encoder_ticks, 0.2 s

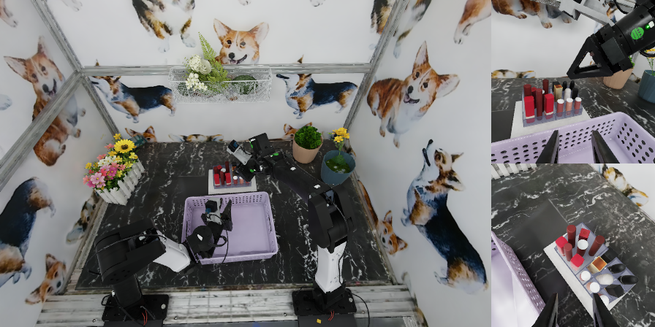R joints 24 109 90 -29 -22 -22, 439 -30 169, 39 60 -70, 83 -56 -1, 33. L joints -59 104 27 77 -39 -9, 300 18 153, 94 -33 1, -33 -93 14, 31. Camera -129 -44 889, 64 -2 -77, -3 -100 0
2317,3289,3069,1719,1800,1800,33,1380,3233,2352,2928,1605,1951,31

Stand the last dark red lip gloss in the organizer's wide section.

2298,3192,3002,1667,1874,1865,33,1380,3233,2352,2928,1605,1951,31
